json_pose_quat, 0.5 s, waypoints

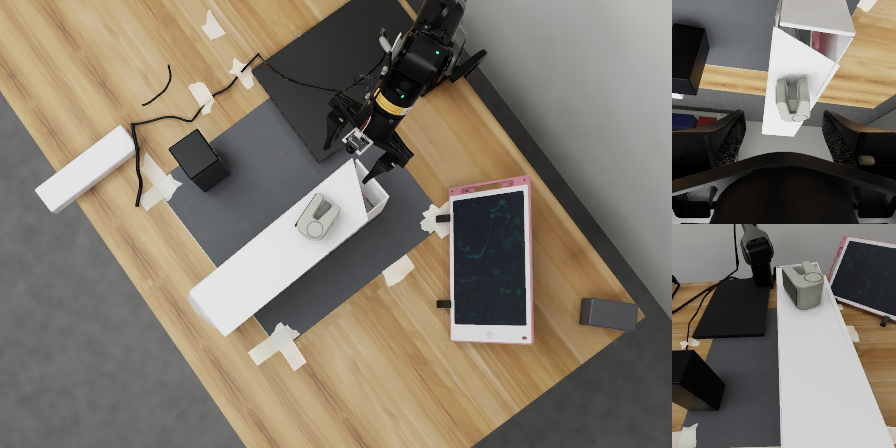R 256 97 297, 61 14 -78, -22 98 0, 71. Camera 413 272 1483, -7 -9 -99, -81 59 0
{"arm": {"position": [0.256, 0.097, 0.297], "rotation": [0.329, -0.102, 0.938, 0.036], "gripper": 0.071}}

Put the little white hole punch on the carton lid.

{"done": true}
